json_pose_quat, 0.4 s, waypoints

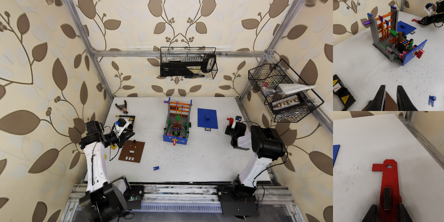R 428 -400 24, 82 -25 -51, -30 -95 -1, 26. L 247 266 242, 56 -71 -43, -78 -62 0, 17. Camera -127 70 889, 63 1 -78, 1 -100 -1
{"right": {"position": [0.428, -0.400, 0.024], "rotation": [0.070, 0.859, -0.134, 0.489], "gripper": 0.026}, "left": {"position": [0.247, 0.266, 0.242], "rotation": [0.232, 0.762, -0.367, 0.480], "gripper": 0.017}}

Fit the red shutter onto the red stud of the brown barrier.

{"right": {"position": [0.441, -0.404, 0.020], "rotation": [0.071, 0.855, -0.132, 0.496]}, "left": {"rotation": [0.231, 0.763, -0.366, 0.480]}}
